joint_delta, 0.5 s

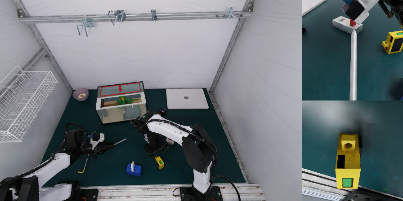R joints 47 106 83 -88 -6 14, 162 -104 105, -30 -18 -94, 52 -85 0, 63. L joints -2 65 20 -1 68 42, 213 145 124, 24 -93 -26, -97 -25 0, 16. Camera -129 -75 856, 67 0 -74, -2 -100 -2

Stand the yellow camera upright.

R501512421594497509501 L500500500500500500484
